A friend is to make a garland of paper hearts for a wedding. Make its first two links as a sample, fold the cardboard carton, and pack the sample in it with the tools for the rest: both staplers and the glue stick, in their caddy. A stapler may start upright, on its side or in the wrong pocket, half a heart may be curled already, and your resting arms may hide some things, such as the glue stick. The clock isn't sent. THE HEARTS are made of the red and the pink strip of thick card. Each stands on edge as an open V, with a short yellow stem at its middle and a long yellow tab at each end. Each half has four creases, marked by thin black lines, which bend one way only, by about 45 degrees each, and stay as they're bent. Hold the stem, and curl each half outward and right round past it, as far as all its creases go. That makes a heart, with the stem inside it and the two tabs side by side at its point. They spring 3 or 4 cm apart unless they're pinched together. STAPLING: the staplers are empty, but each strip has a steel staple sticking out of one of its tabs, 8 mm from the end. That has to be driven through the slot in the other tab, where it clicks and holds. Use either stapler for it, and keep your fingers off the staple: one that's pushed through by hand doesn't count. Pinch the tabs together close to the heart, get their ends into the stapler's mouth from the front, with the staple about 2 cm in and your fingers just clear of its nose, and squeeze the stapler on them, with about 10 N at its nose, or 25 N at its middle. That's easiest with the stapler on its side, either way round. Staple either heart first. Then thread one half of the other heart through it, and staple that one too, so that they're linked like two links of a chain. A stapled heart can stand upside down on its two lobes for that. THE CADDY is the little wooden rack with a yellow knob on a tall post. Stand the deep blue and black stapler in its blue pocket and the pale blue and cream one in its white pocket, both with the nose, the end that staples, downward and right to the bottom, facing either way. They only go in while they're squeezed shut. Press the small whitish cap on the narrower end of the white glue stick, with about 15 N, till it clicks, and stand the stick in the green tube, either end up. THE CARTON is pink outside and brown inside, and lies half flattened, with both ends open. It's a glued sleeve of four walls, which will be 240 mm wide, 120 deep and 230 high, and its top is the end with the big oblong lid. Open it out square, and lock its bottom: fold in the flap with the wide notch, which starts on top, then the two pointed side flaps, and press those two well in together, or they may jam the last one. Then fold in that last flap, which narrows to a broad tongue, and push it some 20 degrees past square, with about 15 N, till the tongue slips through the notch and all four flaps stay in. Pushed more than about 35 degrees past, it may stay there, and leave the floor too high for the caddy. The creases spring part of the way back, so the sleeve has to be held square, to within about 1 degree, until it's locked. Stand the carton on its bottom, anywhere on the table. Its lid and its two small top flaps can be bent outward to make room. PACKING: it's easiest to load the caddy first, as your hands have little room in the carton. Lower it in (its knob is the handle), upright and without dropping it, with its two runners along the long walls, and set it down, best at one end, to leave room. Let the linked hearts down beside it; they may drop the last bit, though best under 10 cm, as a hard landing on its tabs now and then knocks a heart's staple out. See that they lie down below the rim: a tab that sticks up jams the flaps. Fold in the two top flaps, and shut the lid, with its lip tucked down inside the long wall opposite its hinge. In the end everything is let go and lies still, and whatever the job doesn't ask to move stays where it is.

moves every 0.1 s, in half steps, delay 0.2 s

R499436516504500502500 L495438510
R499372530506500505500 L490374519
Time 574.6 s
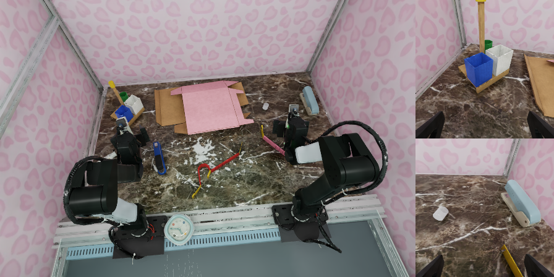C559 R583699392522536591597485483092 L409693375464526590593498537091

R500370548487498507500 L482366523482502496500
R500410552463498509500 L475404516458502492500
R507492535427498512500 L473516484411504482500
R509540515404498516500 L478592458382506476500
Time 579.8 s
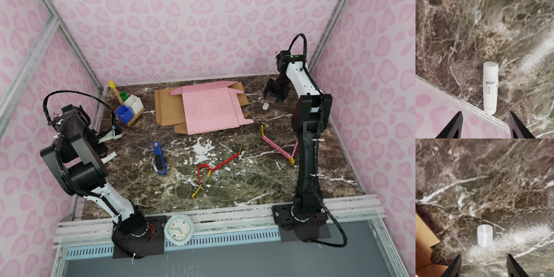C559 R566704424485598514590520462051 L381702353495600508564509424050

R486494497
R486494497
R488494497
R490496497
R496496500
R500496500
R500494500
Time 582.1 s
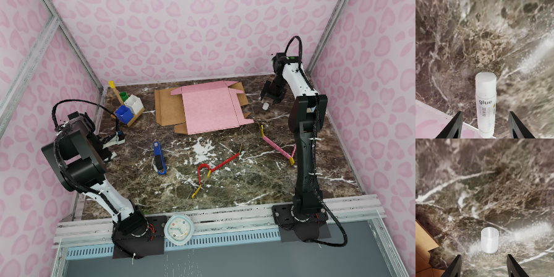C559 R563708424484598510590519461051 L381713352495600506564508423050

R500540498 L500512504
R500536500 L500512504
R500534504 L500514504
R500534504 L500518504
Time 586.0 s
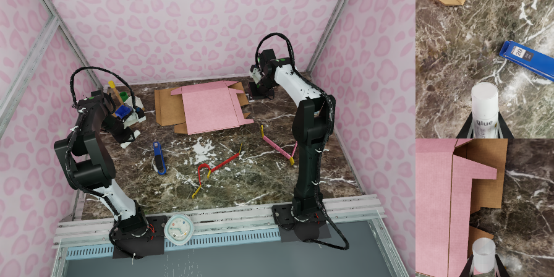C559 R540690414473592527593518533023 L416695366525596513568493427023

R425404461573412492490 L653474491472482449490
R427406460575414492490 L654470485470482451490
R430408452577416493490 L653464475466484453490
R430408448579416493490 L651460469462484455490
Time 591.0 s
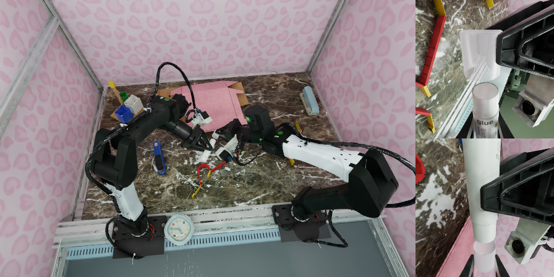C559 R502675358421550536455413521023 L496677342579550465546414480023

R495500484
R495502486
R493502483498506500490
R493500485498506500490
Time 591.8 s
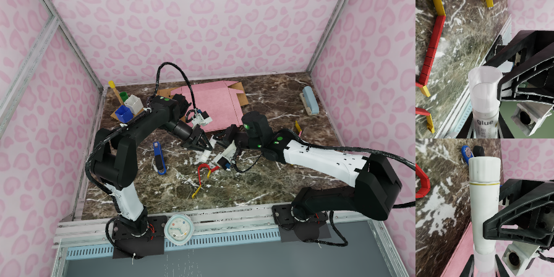C559 R500675352420550534454413519022 L496677342579550465546414480023

R485502467492492501490 L504498520510500495490
R475506444486480503490 L509494539521498490490
R469506421481468506490 L513490557529496484490
R463508398475456506490 L518486574538496481490
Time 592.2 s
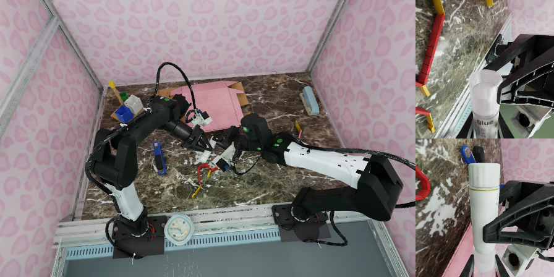C559 R500675351421550536454413519023 L496677341579550464546413480023

R457508376471446508490 L524480588548496476490
R453510351465436509490 L527474605557494473490
R449508327459424511490 L530466619567494468490
R447508303455414512490 L532460635575492464490
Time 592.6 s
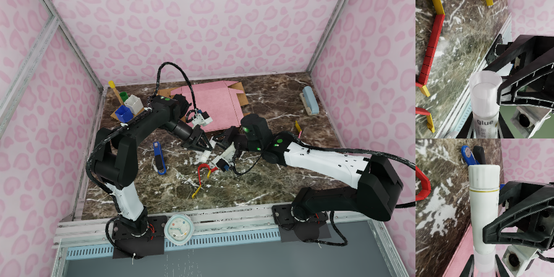C559 R500675351421550536454413519023 L496677341579550464546413479023

R450506309455416512490 L531460631575494464490
R450506309455416512490 L531458631575494464490
R450506309455416512490 L531458631575494464490
R450506309455416512490 L531458631575494464490
R450506311455416512490 L531460631575494464490
R450506309455416512490 L531458631575494464490
R457506350463434509490 L527470605559494471490
R461506388473452508490 L521480578544496478490
R471504421481468506490 L515486554531498485490
R480502454488482503490 L509492531517498491490
R488500477494492503490 L505496512508500495490
R496498500498504502490 L500498496498500500490
R496498498
R494498495
R494498495
R494498495
R494498495
R494498495
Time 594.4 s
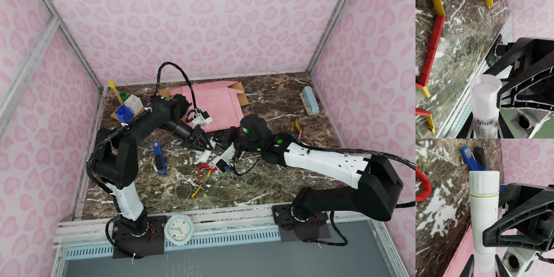C559 R499675350421550536454413519022 L496677342579550464546413479023

R494498495
R496498498
R496498498
R496498498
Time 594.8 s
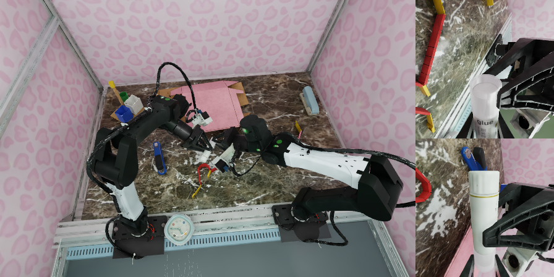C559 R499675350421550536454413520022 L496677342579550464546413480023

R496498498
R496498498
R496498498
R496498498
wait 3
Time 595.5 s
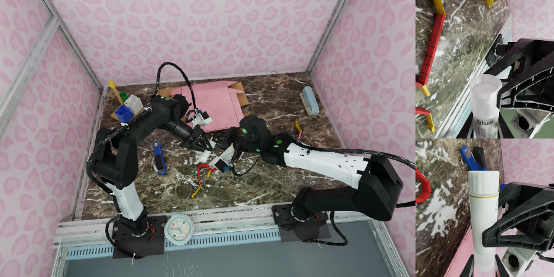C559 R499675350422550537454413520022 L496677342579550464546413480023

R498498498500498502519
R498498498500498502519
R498498500500498500516
R505504506 L496502496
R505504506 L496502496
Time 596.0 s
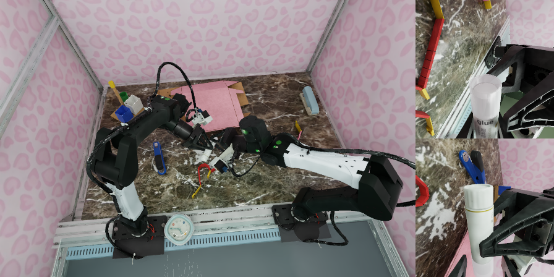C559 R498675349420549536456413521040 L496677343580549465545413480023

R505504506 L497502494
R505504506 L496502496
R505504506 L496502496
R505504506 L496502496
R505504506 L496502496
R537474491498504500500 L496502496
R568444476495508506500 L496502496
R570430474481518510500 L464486527517500514490
R560436483467526511500 L433468560534498525490
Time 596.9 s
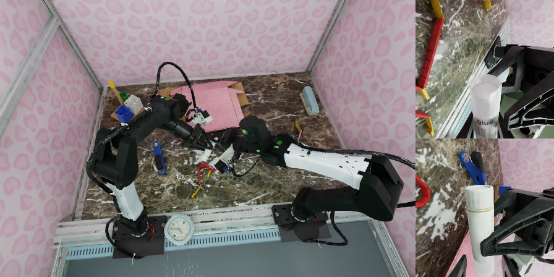C559 R500673348420549536456413521040 L496677343580549465545413480023

R530502497436538500500 L402454584555494541490
R515552507416548495500 L384460586565492556490
R515572509406558492500 L379486576562486570490
R520564506408566494500 L377494580562480576490
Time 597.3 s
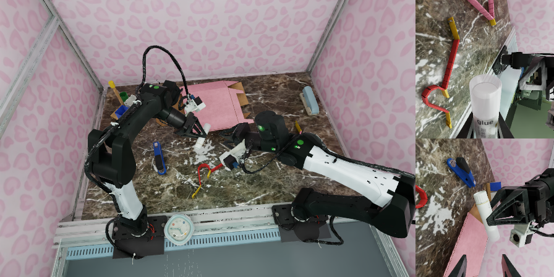C559 R506662345420548537466414537040 L488669354577560479552422466023

R526540506416574499495 L372512583558472577490
R526530504422578501495 L370524589556466577490
R528534502424582497495 L365518603560456575490
R528536500426584496500 L366510613564450574490
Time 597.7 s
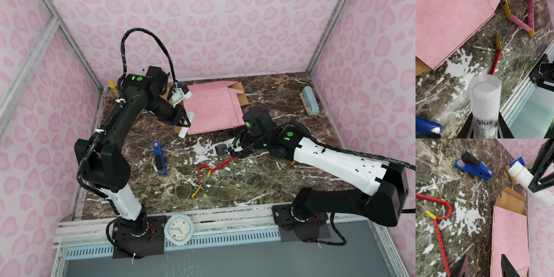C559 R507671346432565533481440578037 L473667364556583505575453454023

R532536497430586494500 L365494623568442570490
R534534497432590492500 L364482629572438568490
R537530495436592493500 L364490635571432566490
R539528495441596491500 L364498639569430564490
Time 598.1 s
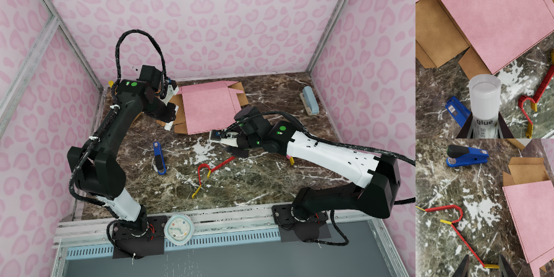C559 R509676346444577531513471595034 L457671376524591534592490463023

R543528492447598489500 L364488637571424560490
R545526492451600486500 L364476635573422557490
R547524492455602484500 L362464631576418553490
R549520492459604482500 L361452623578416549490
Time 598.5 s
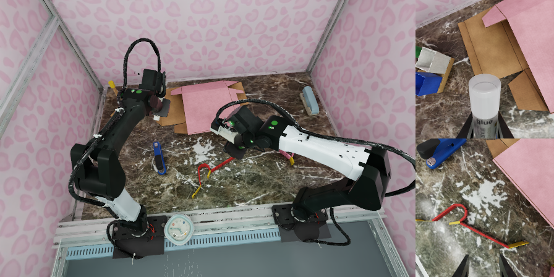C559 R511679345458586529552497585034 L441675391487580558597523490023

R551518490465604483500 L363432619584412545490
R553516489471604481500 L366414615587408542490
R537520487473598482500 L371414603585412535490
R519526486475592482500 L372412591582416531490
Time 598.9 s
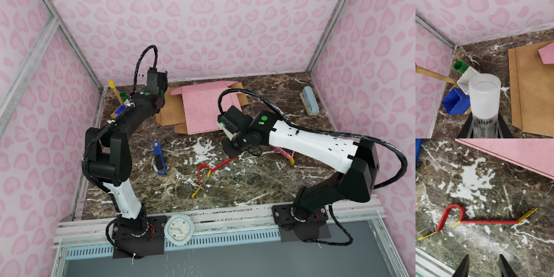C559 R514682344474593525585509552034 L425676409452557567587541528023

R491536483475580486500 L372430569572426526490
R472544479477572488500 L375450557560434521490
R454548476477564492500 L382474544545450516490
R440550473474560494500 L391490535533464513490
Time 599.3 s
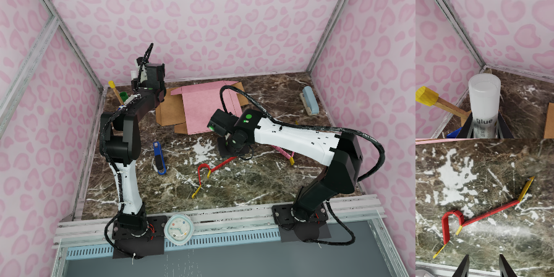C559 R511686342487597519599510513034 L409673425426530560567538564023

R432550472474558494500 L407504526523474510490
R428552472474556494500 L422512523519480510490
R448542475479548492500 L453526512513486507490
R466534477483540490500 L476540498507490507490
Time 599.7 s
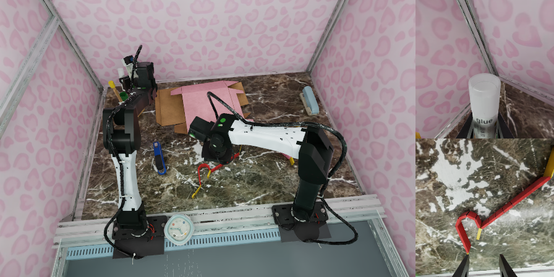C559 R498694338491599510598510485034 L393677432417522552556533576023

R504528480487528485500 L489524493508490505490
R530528482490518479500 L493512491508490505490
R539522485494510479500 L493502493508490505490
R539520489496506480500 L493498491510490505490
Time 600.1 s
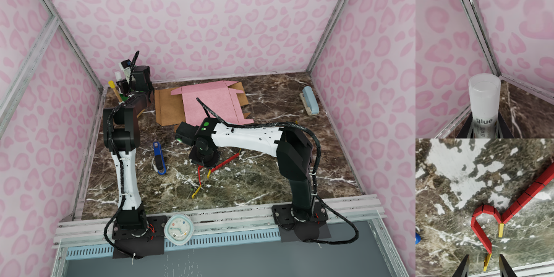C559 R489699336491600503594509467034 L388682433416521551555534576023

R539520489496502480500 L493498491508490505490
R539518489496502480500 L493500491508490505490
R539518489496500480500 L493500491508490505490
R539518489496500480500 L493500491508490505490
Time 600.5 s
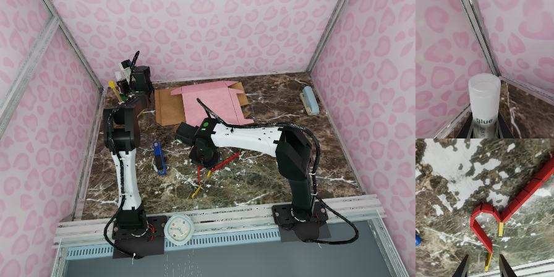C559 R489700335491600502593509464034 L389682434417521551555533577023

R539518491496500480500 L491500489508490505490
R539518491496500480500 L491502489506490505490
R539518491496500480500 L491502489506488505490
R539518491498500480500 L491498489508488505490
R539518491498500480500 L491498489508488505490
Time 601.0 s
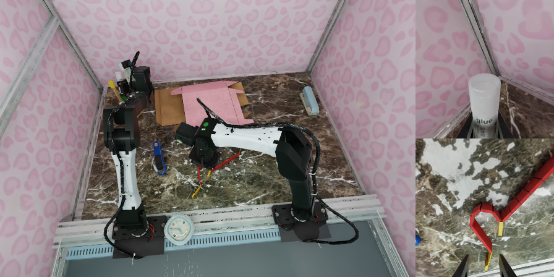C559 R489700335491600502593509464034 L389683434417521551555533576023

R535516493498500482500 L491498489508488505490
R533516495497500484500 L491498489508488505490
R531516495499500484500 L491498489508488505490
R531514495499500484500 L491500489506488505490
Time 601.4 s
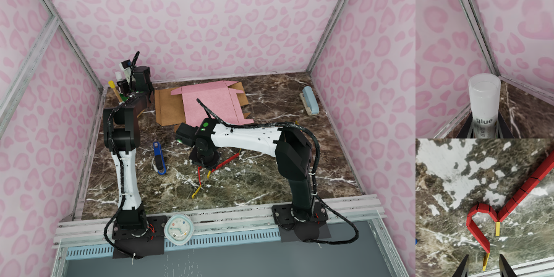C559 R490700335493600501593507464034 L389682434417521552555533576023

R531514495499500484500 L493502489504490504490
R531514495499500484500 L495502492502494504490
R531514495499500484500 L497500494
R531514495499500484500 L499500494
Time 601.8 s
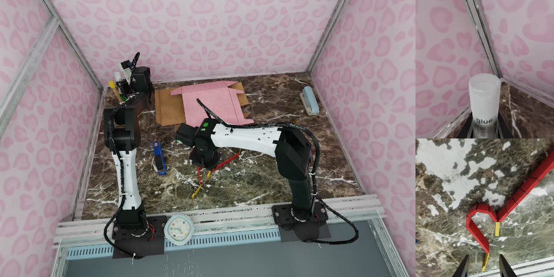C559 R490700335493600501593507464034 L388682433415518549553532579023

R526512496499500486500 L498500496
R518508498499500490500 L498500496
R510502501 L498500496
R506500501 L498502496
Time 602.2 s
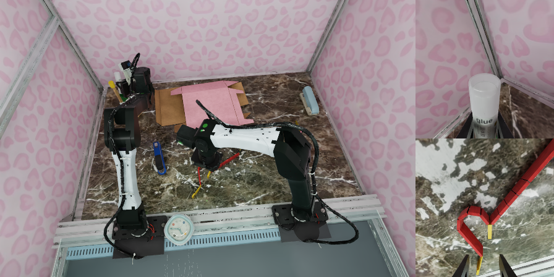C559 R493702334498600500593502464034 L388682433415517549552531579023

R504500502 L498502496
L498502496
L498502496
L498502496
L498502496
hold
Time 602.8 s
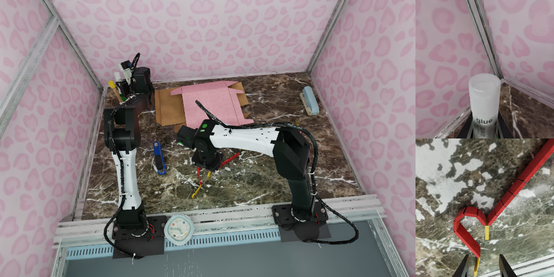C559 R493702334500600500593500464034 L388682433415517549552531579023

hold
hold
hold
hold
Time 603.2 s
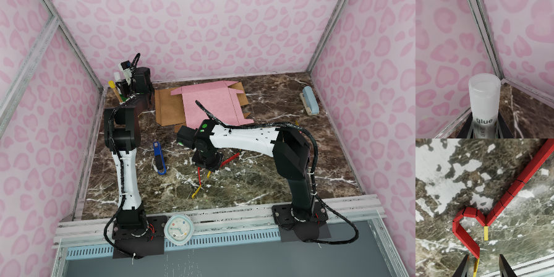C559 R494702334500600500593500464034 L387682432414517548551532580023

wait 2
L500510500498498498490
L500518498
L500524498
L502524498
L502522500
L502518502
L499504510510498497490
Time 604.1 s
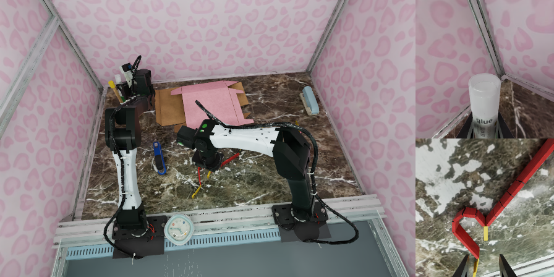C559 R494702334500600500593500464034 L387686432414518547550534579023

L496490518516496495490
L494492518521492492490
L493492515525490488490
L494500503525488488490
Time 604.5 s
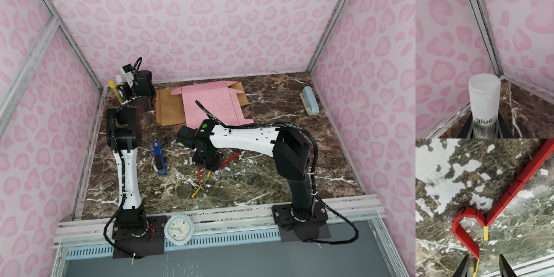C559 R494702334500600500593500464034 L387687433413516547550531581023

L495510494521490488490
L495516492517492489490
L495518490513492489490
L495522490509494491490
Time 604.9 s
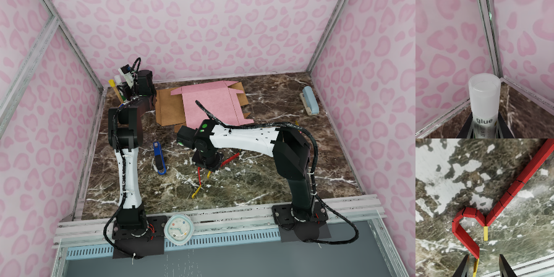C559 R494702334500600500593500464034 L387688434412515544546520586023

L495526488507494493490
L497528488503496492490
L495528488507494493490
L493520487511492491490
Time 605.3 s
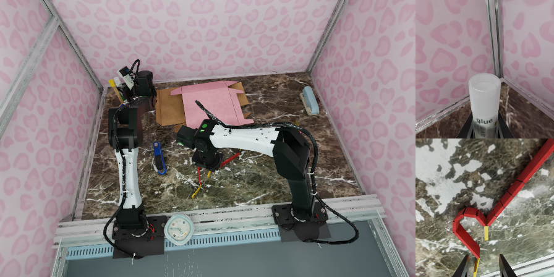C559 R494702334500600500593500464034 L386689432411516542544513589023

L495518490509494493490
L495514492505494494490
L497512494
L497512494
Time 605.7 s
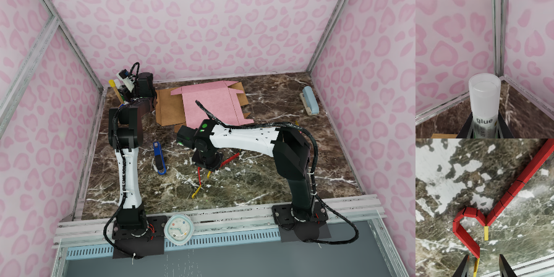C559 R494702334500600500593500464034 L386691431410516541543507590023

L496512496
L496512496
L496512496
L496512496
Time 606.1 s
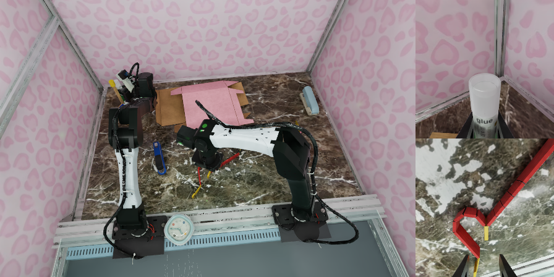C559 R494702334500600500593500464034 L386691431410516541542505591023

L496512496
L496512496
L496512496494500499490
L498512498494500499490
L498512498492500499490
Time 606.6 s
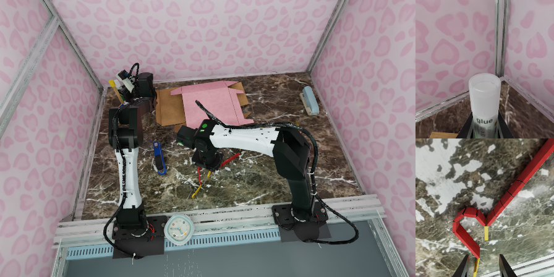C559 R494702334500600500593500464034 L386691431410516540541504591023

L500510498492500499490
L498512498492500499490
L498510498492500499490
L498510498492500499490
L498512498492500499514
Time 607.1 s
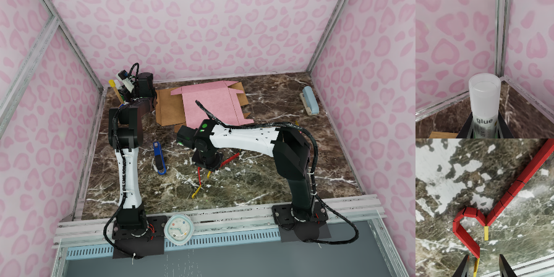C559 R494702334500600500593500464034 L386691431410516540541503591023

L498510498492500499514
L500510498492502501513
L500510500494502499500
L500510502494502499500
L500510502494502499500
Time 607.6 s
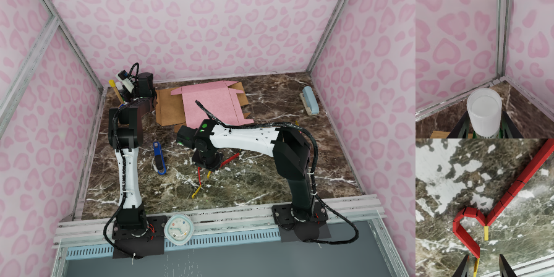C559 R494702334500600500593500464034 L386691431410516539540504591036

L500510502494502499500
L500510502494502499500
L536466483498502500500
L573422464504502498500
L601408441498506496500
L618396430497512494500
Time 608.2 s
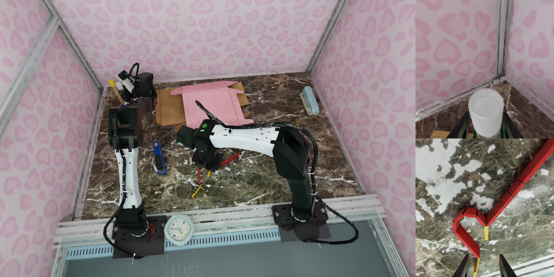C559 R494702334500600500593500464034 L387691430409517539540505591036

L606402417493518489500
L583420403485522485500
L568462385468532475506
L565494379453542466506
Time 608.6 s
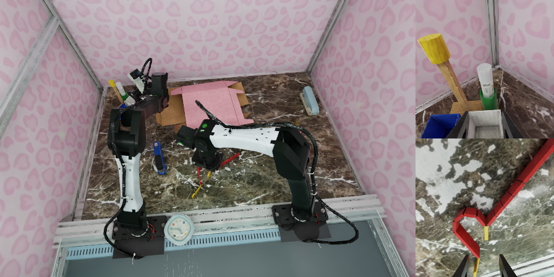C559 R494702334500600500593500464034 L406683420414523545549512586036

L565516373444548455507
L573526372438550448500
L580536368437548442506
L582542361433546440500
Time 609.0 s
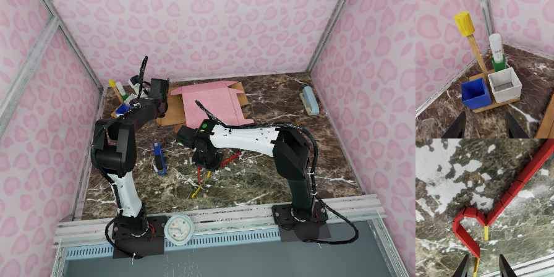C559 R494702334500600500593500464034 L414682401428547551566523571044

L587546353429542436500
L589546349428538432500
L588544345428532430500
L588540341428526428500
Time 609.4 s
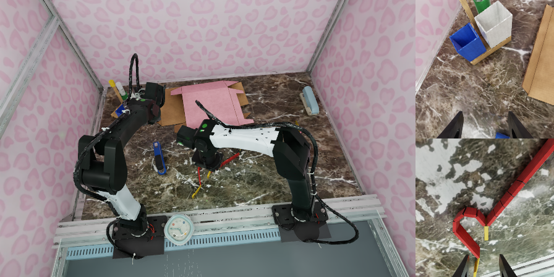C559 R494702334500600500593500464034 L424687382456579542585522548049

L572538362435518436500
L562538381442512447500
L545524420463508463500
L530512450478506476500
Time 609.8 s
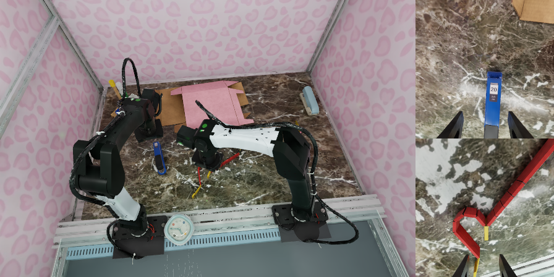C559 R494702334500600500593500464034 L434695363487598513594508533049

L519504471489504487500
L510500483495502492500
L507500487497502494500
L505500488497502494500
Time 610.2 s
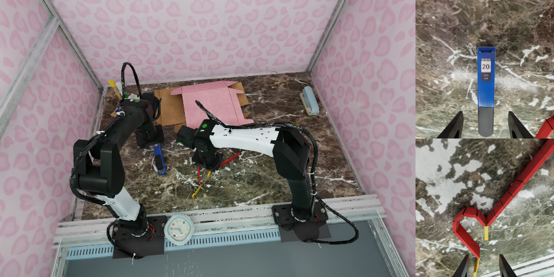C559 R494702334500600500593500464034 L438697357497600503595502531049

L505500488496502496500
L505500488
L505500488
L505500488
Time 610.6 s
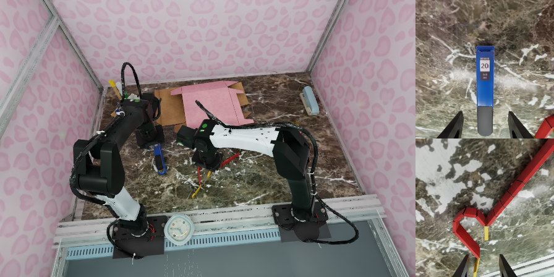C559 R494702334500600500593500464034 L438698356498600502595501530049

L505500488
L503498490
L503498490
L503498490
L503498492
L503498492
L503498492
L503498492
L503498492
L503498492
L503498494
L500496498
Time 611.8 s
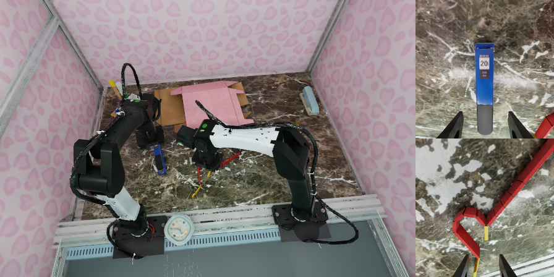C559 R494702334500600500593500464034 L438698355499600501595501530049

L500494500
L500494500
L500494500
L500494500
L500494500
L500494500
L500494500
L500494500
L500520498
L498546496
L500564500502502498500
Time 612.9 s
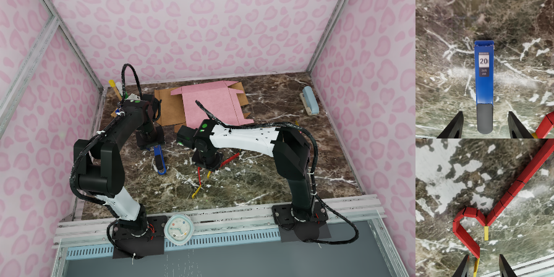C559 R494702334500600500593500464034 L439698355499600500596501530049

L501564512506502499500
L502550522508502499500
L502544524508500499500
L502532522
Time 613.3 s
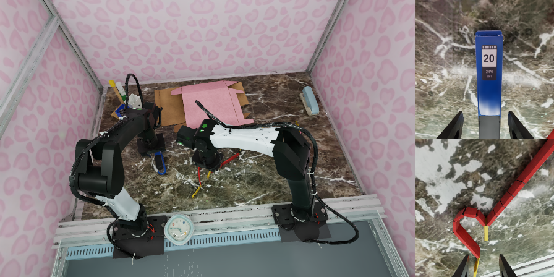C559 R494702334500600500593500464034 L438706351500600498596501529049

L500522518
L501514516502500500460
L501514512502500500460
L501514510500500500470
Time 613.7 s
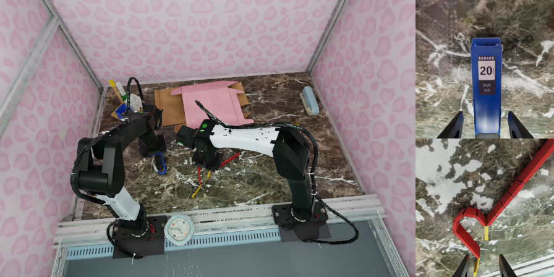C559 R494702334500600500593500464034 L438709353500600501596500529039

L499514510500500500475
L501514510500500500475
L501514510500500500475
L497498514509502487490
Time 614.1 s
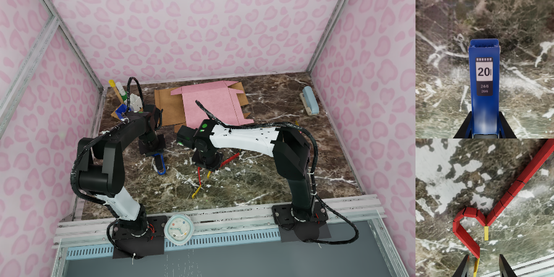C559 R494702334500600500593500464034 L438709353500600501596500529026

L495484516519502471490
L491480513524502460490
L497478514524504454490
L504486518522508450490
L508498519521510448490
